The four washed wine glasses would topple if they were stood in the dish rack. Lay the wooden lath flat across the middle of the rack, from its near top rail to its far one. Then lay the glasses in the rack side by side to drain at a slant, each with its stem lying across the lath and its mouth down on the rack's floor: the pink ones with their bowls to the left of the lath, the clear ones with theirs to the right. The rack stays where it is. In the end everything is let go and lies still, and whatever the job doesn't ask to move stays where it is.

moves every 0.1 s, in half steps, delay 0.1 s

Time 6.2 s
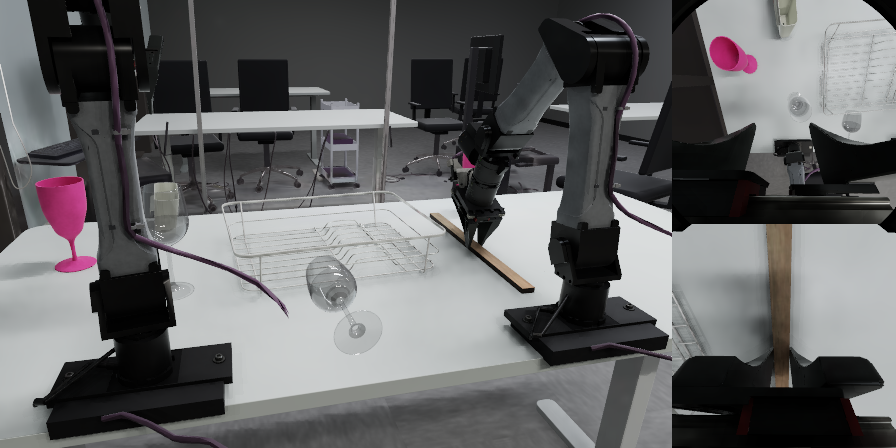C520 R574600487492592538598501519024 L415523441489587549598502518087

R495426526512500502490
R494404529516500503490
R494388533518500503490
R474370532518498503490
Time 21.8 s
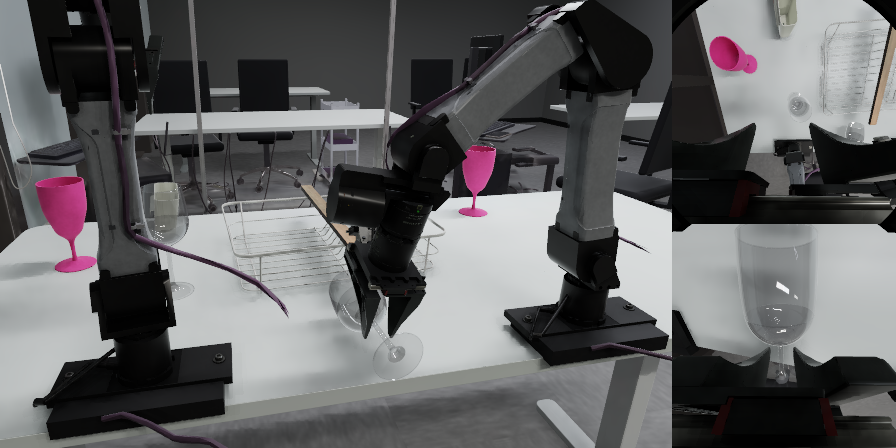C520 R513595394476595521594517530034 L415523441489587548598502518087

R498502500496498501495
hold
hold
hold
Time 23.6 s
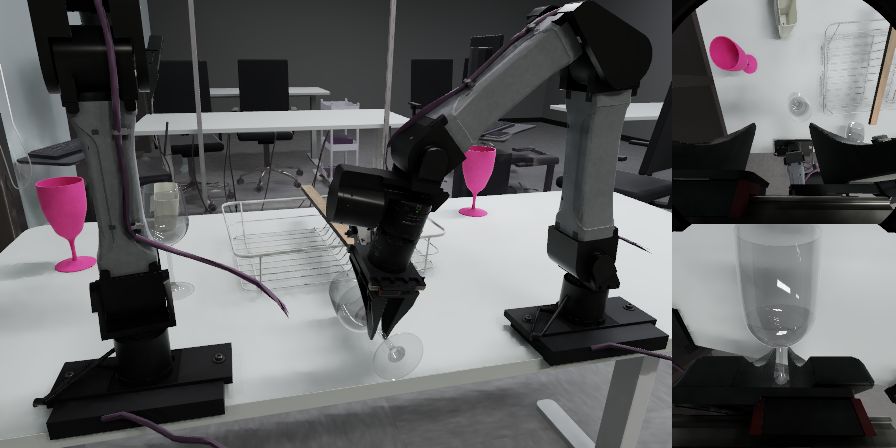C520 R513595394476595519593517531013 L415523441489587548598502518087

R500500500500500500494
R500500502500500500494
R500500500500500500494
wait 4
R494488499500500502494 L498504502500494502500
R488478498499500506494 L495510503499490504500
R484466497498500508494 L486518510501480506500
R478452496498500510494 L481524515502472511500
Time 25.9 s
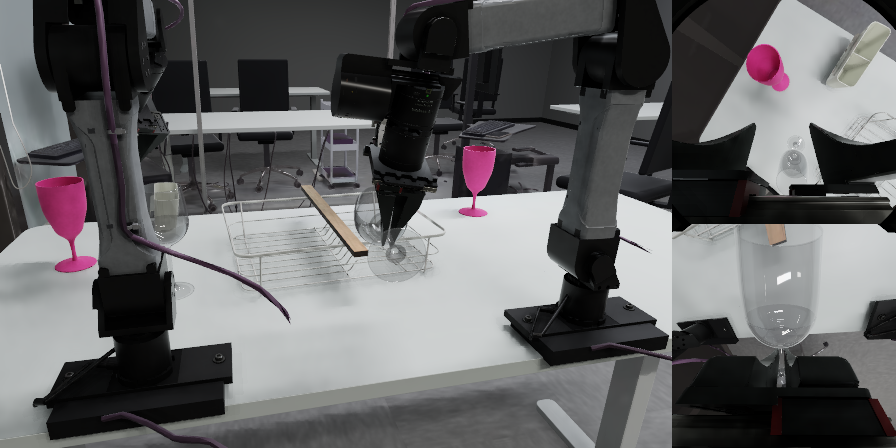C520 R515560401486596524599515497008 L400547457435568534559518578087

R475476587484548499494 L462548509516452532500
R474478585482544501494 L462548507518452532500
R474480583481544503494 L460548505520454532500
R476482581481542503494 L461548503520454534500
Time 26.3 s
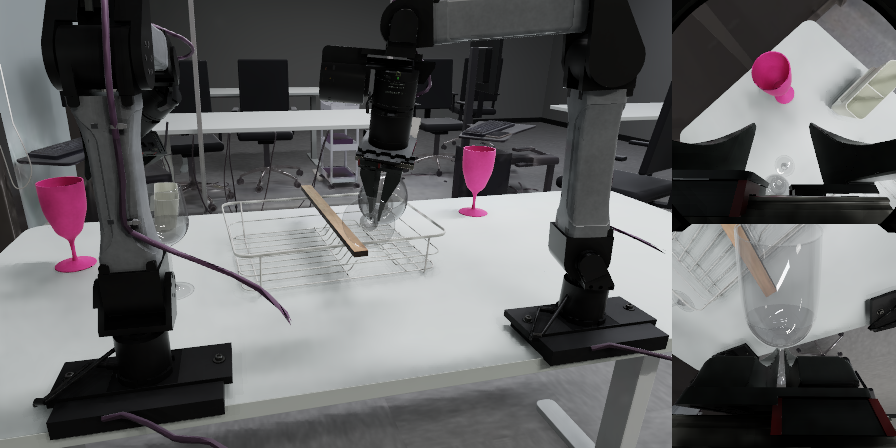C520 R514558416495598520595511472008 L395554461422557526541516590087

R476484581479542502494 L461544501518458534500
R476486583479542504494 L464542499518460532500
R476490585479542504494 L464532497515464529500
R476492583478542506494 L466528496513468527500
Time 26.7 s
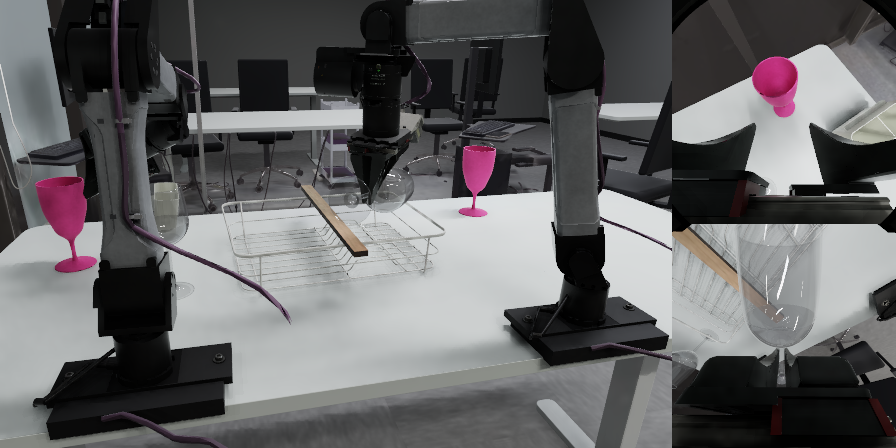C520 R512558434503600509584503445008 L389563464410542514519509598087

R477496577478542506494 L470518498514474523500
R478498573478540508494 L474512497510478520500
R478502561480538508494 L481508494507484518500
R478506551480534508494 L485508493506486513500
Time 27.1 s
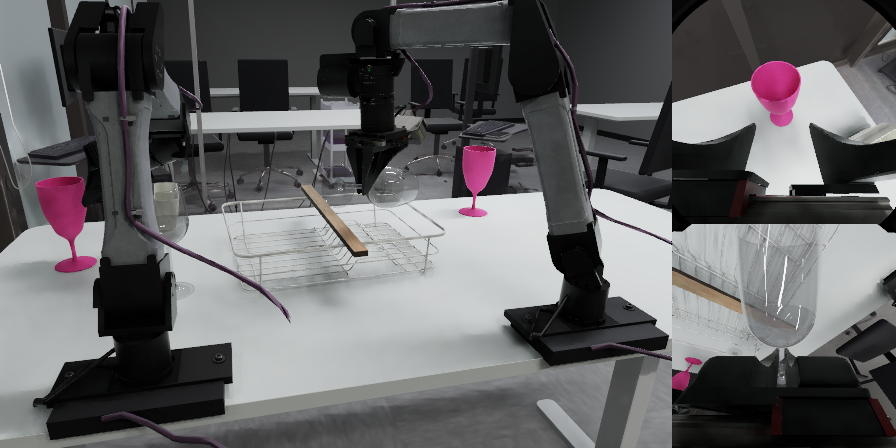C520 R512559446504600499570497429008 L386565466406534509511502599087

R481512537478530506494 L490506490500490510500
R482516529478528506494 L492508488498492508500
R484520521478526506494 L494506491497494506500
R485520515479524504494 L494506489497494506500
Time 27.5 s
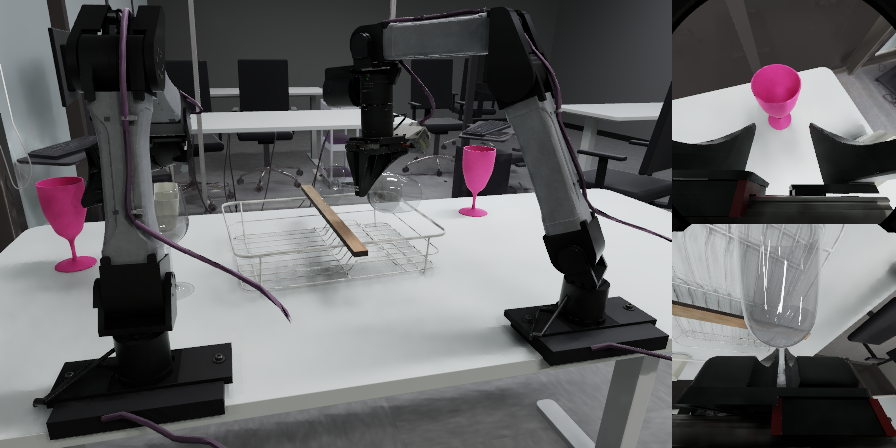C520 R512564455504599487556487418008 L385565466405530508508500600087

R484520509481522504494 L496506489495496505500
R484520507481520504494 L496508489495496505500
R487520506483518505494 L496508491495496503500
R489524504483518503494 L497506495
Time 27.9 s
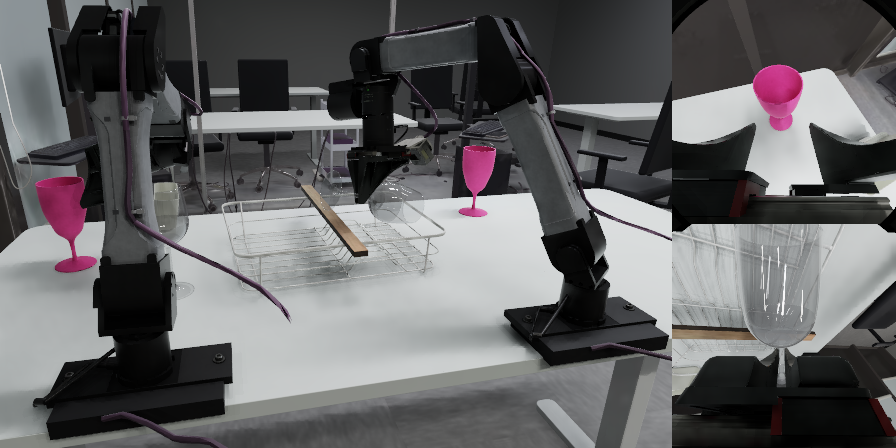C520 R512567456503598479549481415008 L385566465405529506507501600087

R490526500483516503494
R492530498484514501494
R490532498484514501494
R491532496484512501494
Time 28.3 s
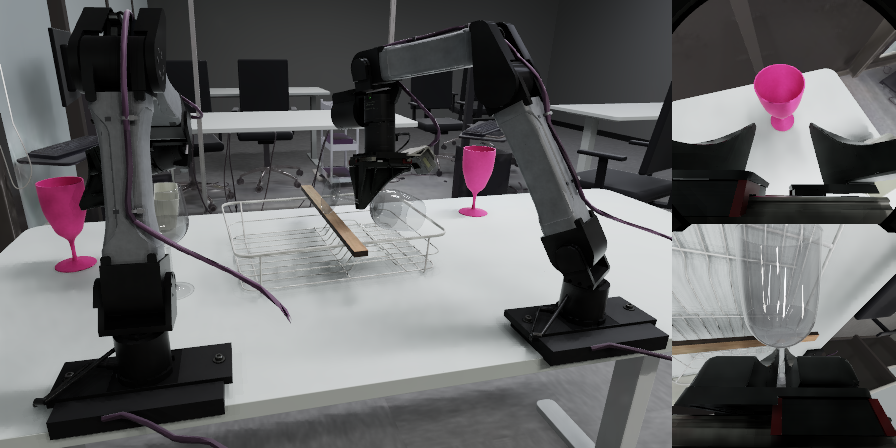C520 R512571457502596473543475413008 L385566465404528505506502600087

R491530496485510501494
R493530497487510504494
R493526495489508504494
R493524493489506502494
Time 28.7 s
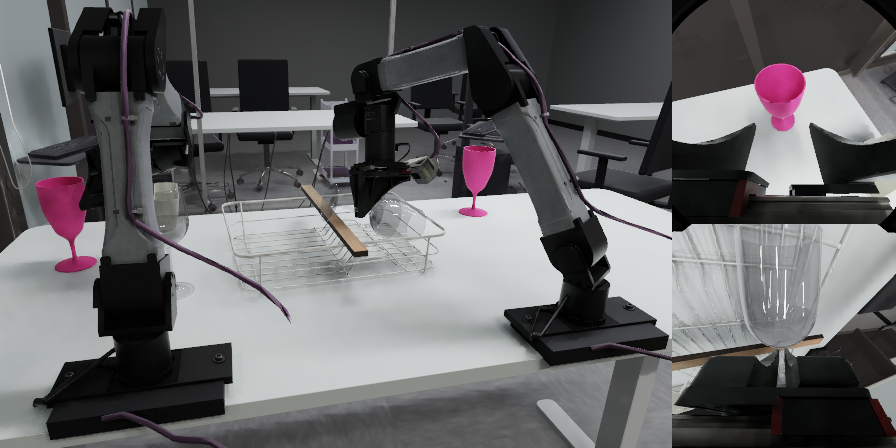C520 R512575458500595469539472412008 L385566465404529505506502600087

R491520492491504502494
R491520494491502502494
R493516495494502501494
R493512495494502501494
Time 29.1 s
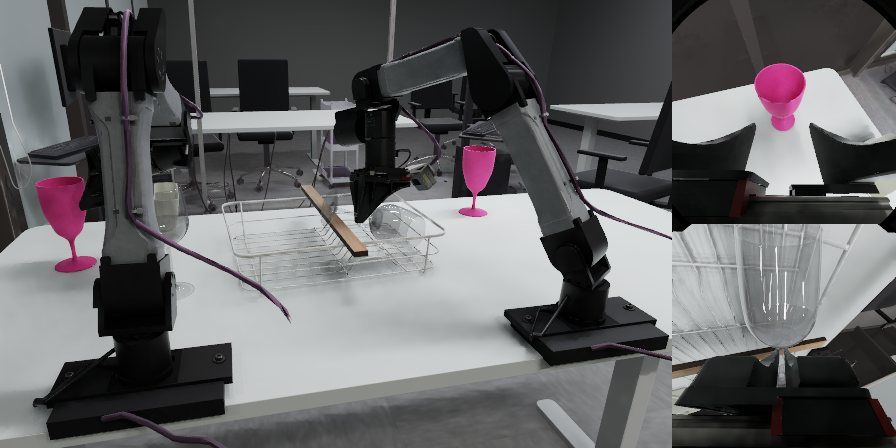C520 R512577458499595468538470412008 L385566465404529505506502600087

R493508495493502503494
R493508495495502503494
R493508495495502503494
R493506495496502501494
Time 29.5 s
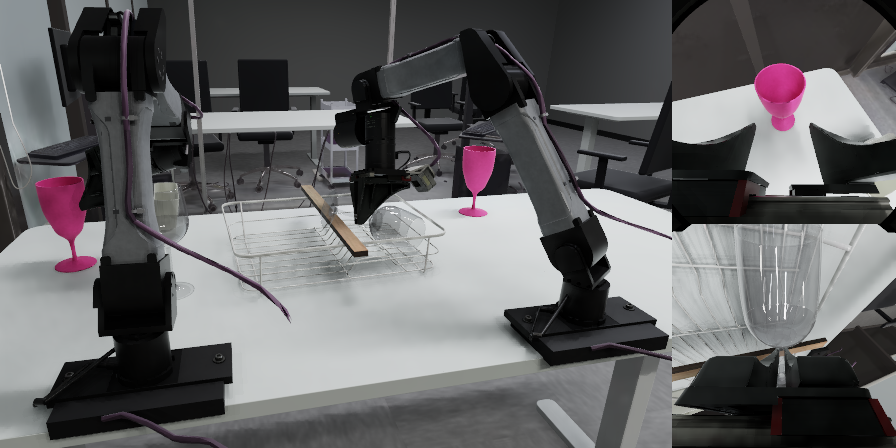C520 R512578458499594467538470413008 L385566465404529505506502600087

R493502495
R494502497
R494500497
R496498499
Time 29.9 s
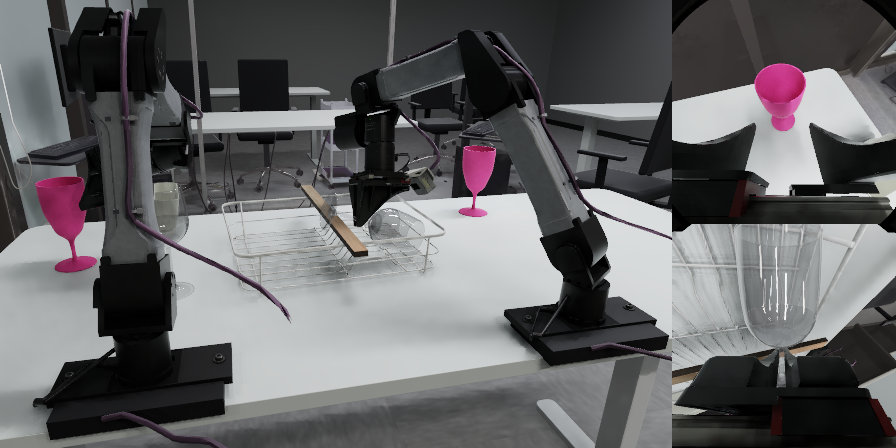C520 R511579457499594465537468413008 L385566465404529505506502600087

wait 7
R498498502500500502494
R496500499
R496502499
R496504499
R496508499
R498512500
R498514500
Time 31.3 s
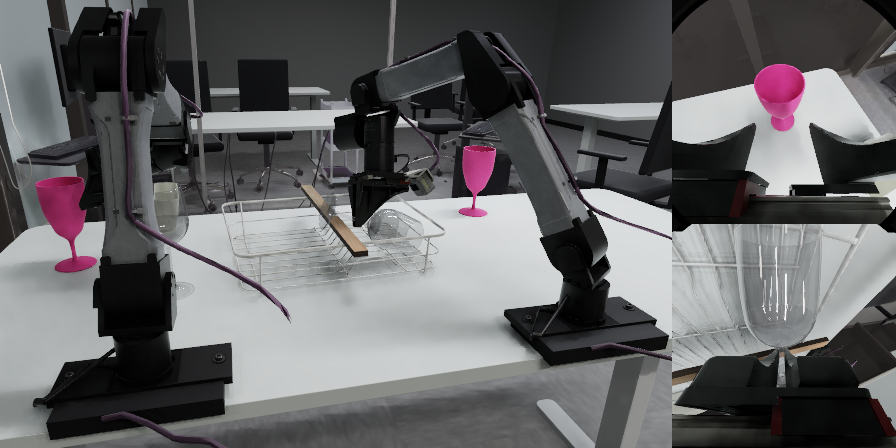C520 R511579458498594466537469412008 L385566465404529505506502600087

R503518496
R503522494
R505524493
R508524491
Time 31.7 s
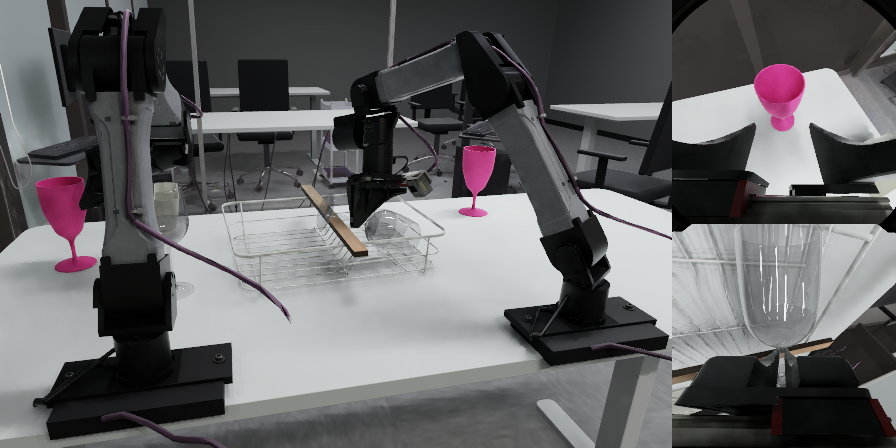C520 R510580459497594467538470412008 L385566465404529505506502600087

R508524491
R508520491
R508518491
R508514491
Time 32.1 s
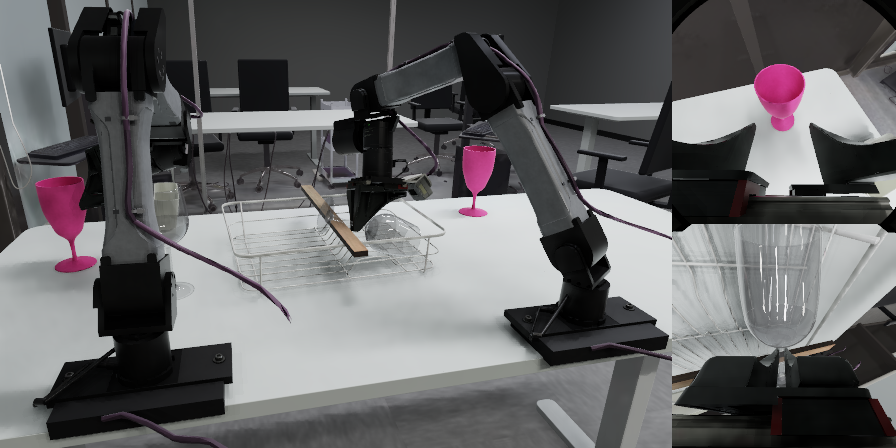C520 R510582458497594466537470412008 L385566465404529505506502600087

R508514491
R508512491
R508514491
R505508493
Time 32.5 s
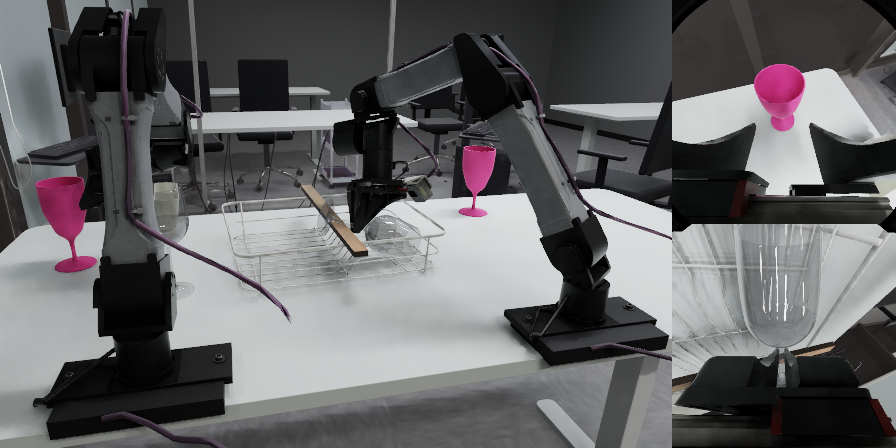C520 R510583458497594466537469412008 L385566465404529505506502600087

R503506494
R500500500
R500500500500500500494
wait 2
R500500500500500500517
R500500500500500500517
R500500500500500500514
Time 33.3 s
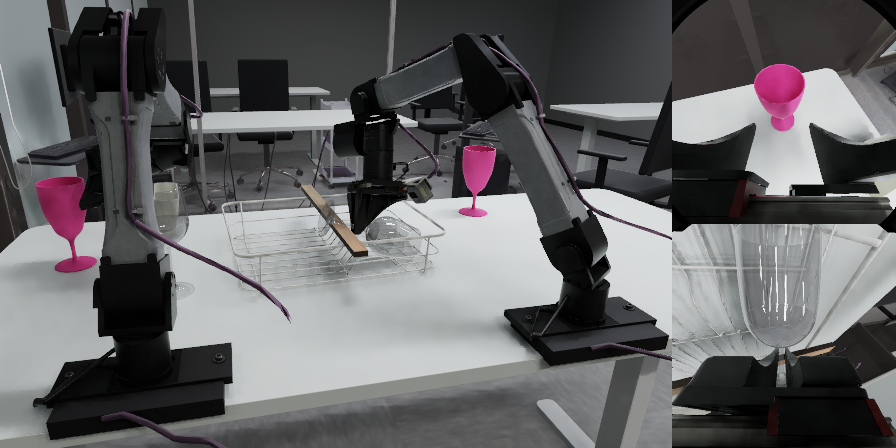C520 R510583458497594465537469413023 L385566465404529505506502600087

hold
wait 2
L490502498
L482504499502498502500
L468508498
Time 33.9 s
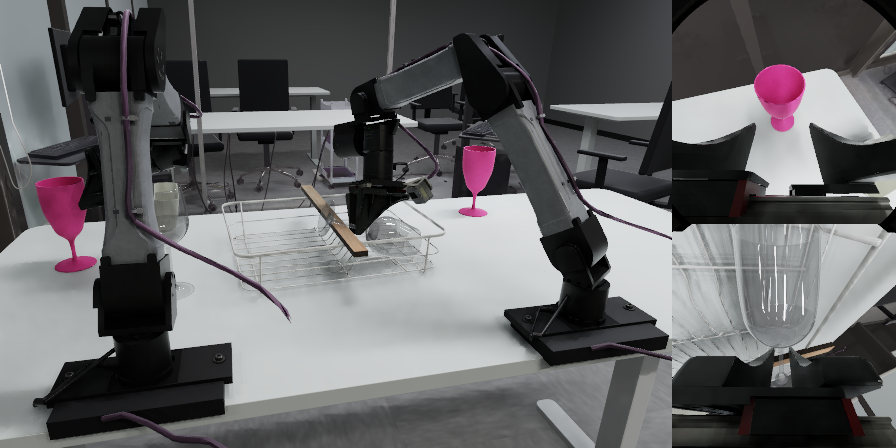C520 R510583458497594465537469413024 L384566465404528505505500600087

L463518493
L458532486488502500500
L459542482482502499500
L475542483480504496500
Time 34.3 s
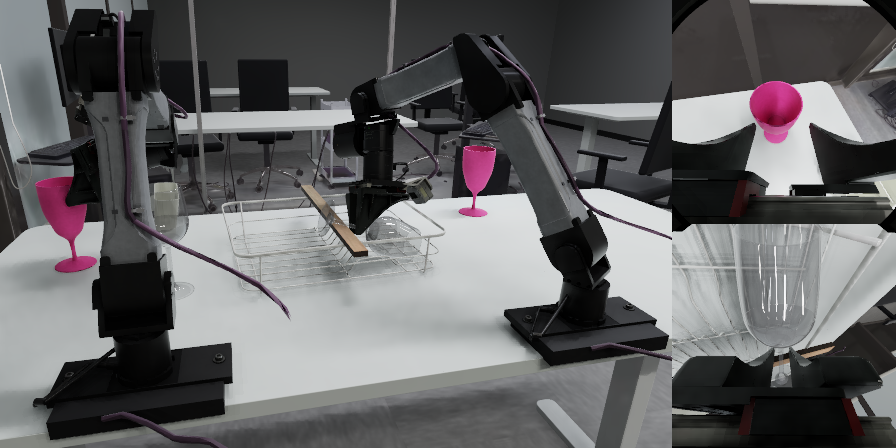C520 R510583458497594465537469413024 L376565467403526504502493600087

L481540484482506497500
L484536489486506497500
L482536486486504497500
L488536486484504497500
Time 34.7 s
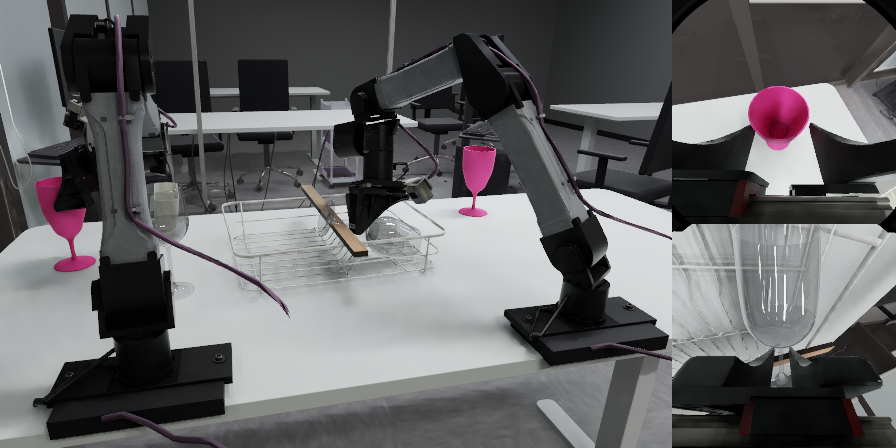C520 R510583458497594465537469413024 L371567467403526504503495600087

L492532488487504495500
L492530488489504496500
L490528490490504498500
L494524491490504498500
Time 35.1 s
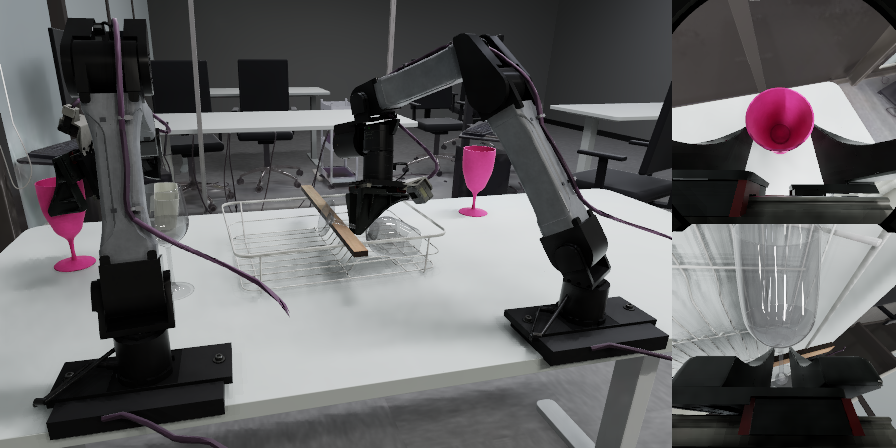C520 R510583458497594465537469413024 L369569466404526504503497600087

L496528489488504498500
L494530489489504496500
L496528487491504496500
L500524488490504498500
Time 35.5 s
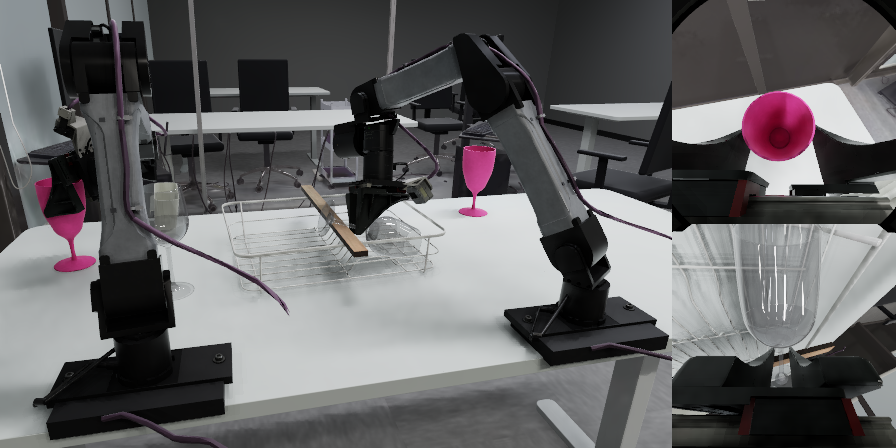C520 R510583458497594465537469413024 L366570466404527504503497600087

L506520491492504498500
L506522489490504498500
L506522489490502498495
L506524489490502498495
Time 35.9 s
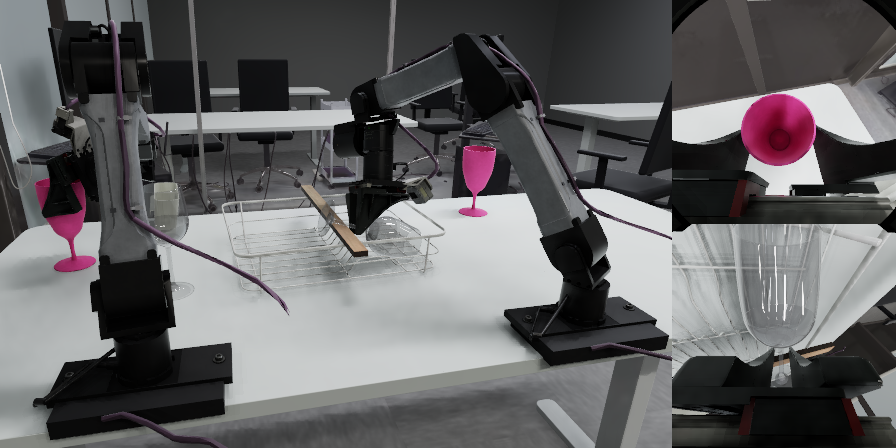C520 R510583458497594465537469413024 L366570466404527504504498600086

L506518491493502497494
L505512495496502499494
L502504498498502500494
L502502498500500500494
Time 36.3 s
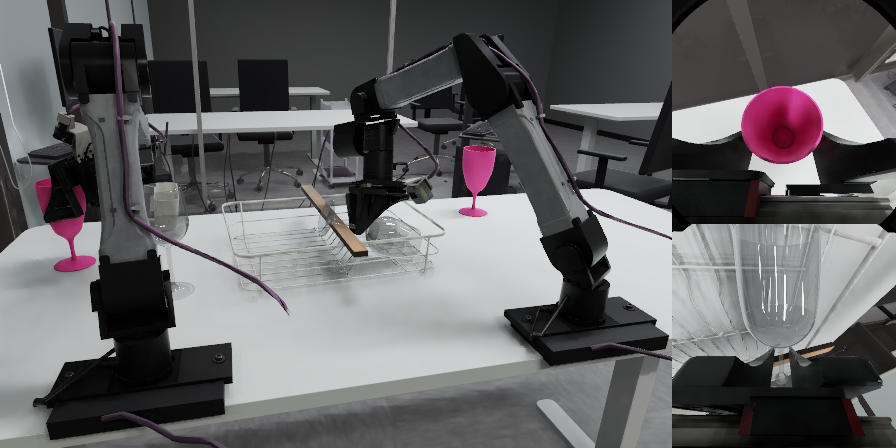C520 R510583458497594465537469413024 L367573465404528504504501600077

L502498500500500500494
L502498500502500500494
L502498500502500500495
L502498500500500500507
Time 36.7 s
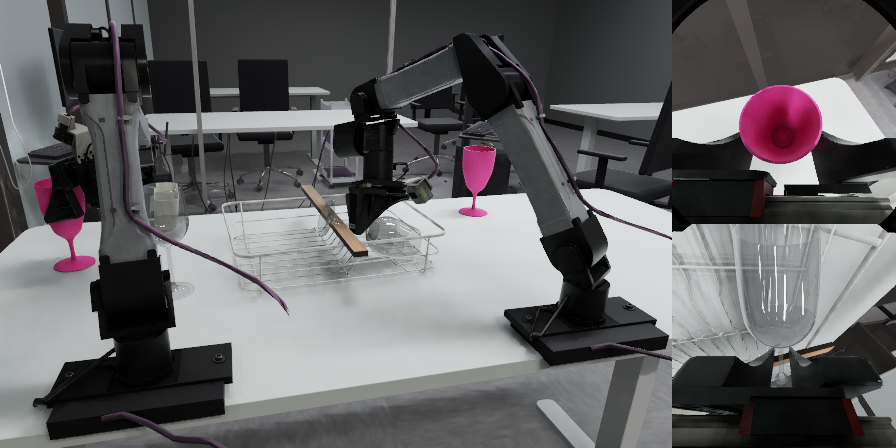C520 R510583458497594465537469413024 L367573465404528504504501600076

hold
hold
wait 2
R497486507502498502500 L498486502504500501500
R493470515505498505500 L497474506
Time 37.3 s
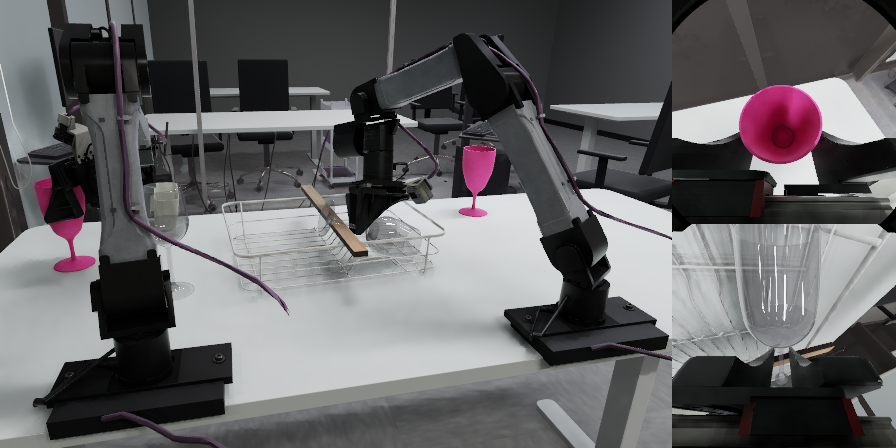C520 R510583458497594465537469413024 L367573465404528504504501600076

R494450521506498503500 L498460508508500502500
R499440524 L498446512509500504500
R512436533511494504500 L495428513513500505500
R527440540519490506500 L495412515515500505500
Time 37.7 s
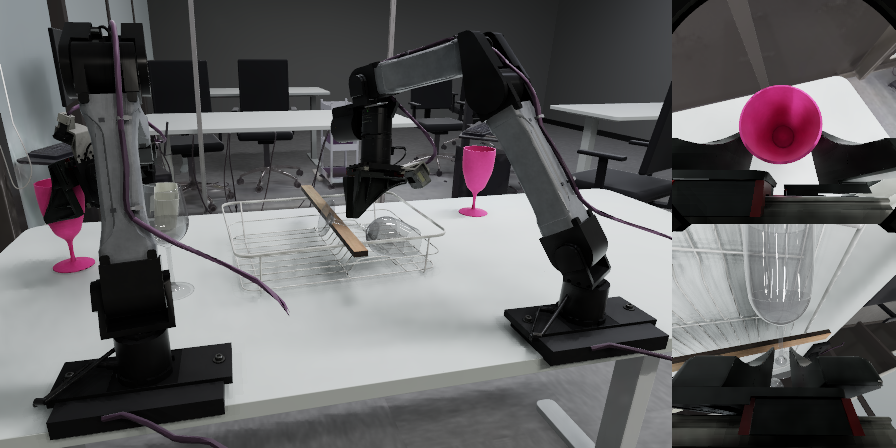C520 R509573461495594468538472412024 L367573464404529503504504600077

R548452546529484506500 L497384518519500506500
R562450550541478508500 L498362520523500506500
R569448552549474507500 L521366528529504497500
R577452547550472505500 L545380533531508488500
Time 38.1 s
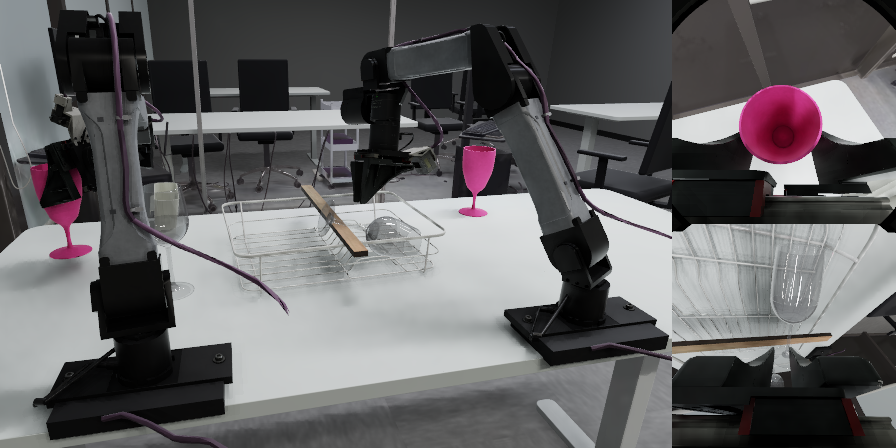C520 R515568469492598483544488411024 L368562463405531502504507600077

R581466546549472499500 L570404540535510476500
R583478544547470497500 L583422546541510469500
R587484545546470493500 L588436549544506464500
R589484544547468491500 L590444552542504459500
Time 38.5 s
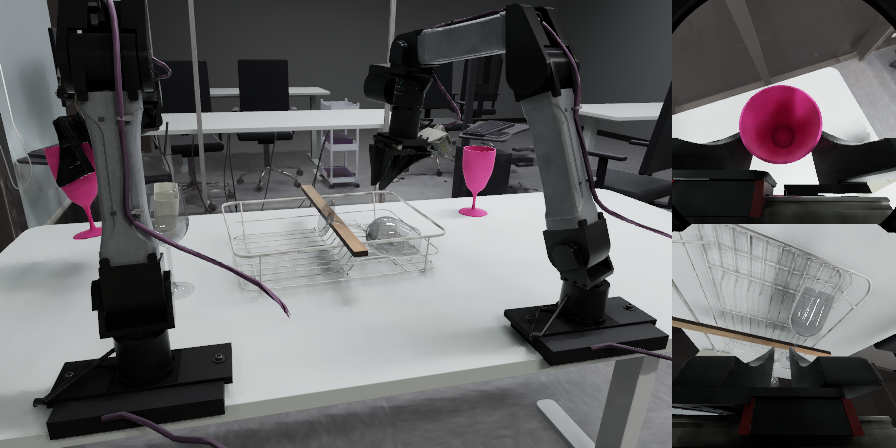C520 R524565478489599507554512417024 L380555465412547507510505599077

R589488544545468486508 L593446554543500455500
R590490542546468484508 L595454557540500453500
R590492542546468484515 L597466557536498450500
R590494540546468482511 L600474554530496449500
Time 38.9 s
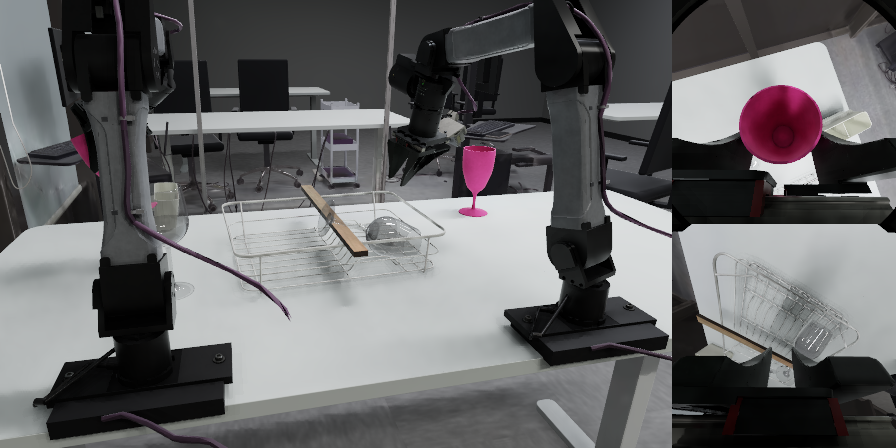C520 R535564487487594531564531429036 L395549468426566513510492599077

R589494537544468482518 L604476552528496448500
R585494533545470480512 L608474553529494446500
R582496530543470480518 L612476552525492446500
R580496528543470478512 L617480551523490445500
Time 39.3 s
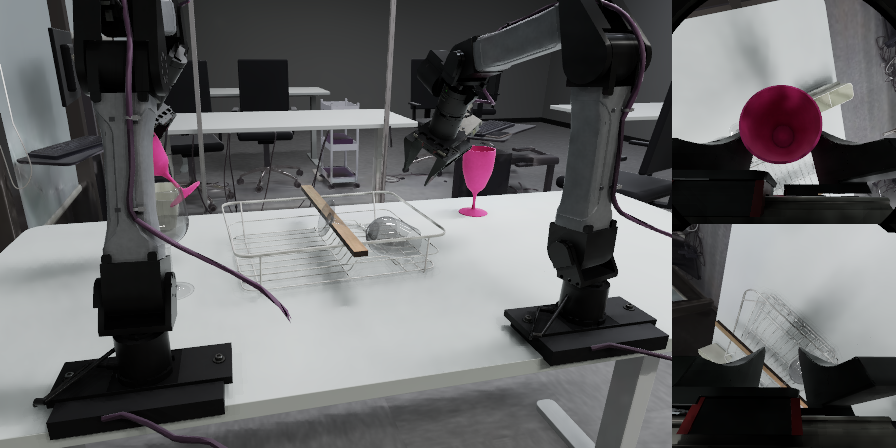C520 R544564495485585550571544445056 L408547472442580516506485599077

R578498527543470478518 L624490552519490445500
R576500527541472477512 L633496552515488444500
R573500524541472477517 L639502553511488443500
R567500523539470477511 L642508554509486443500
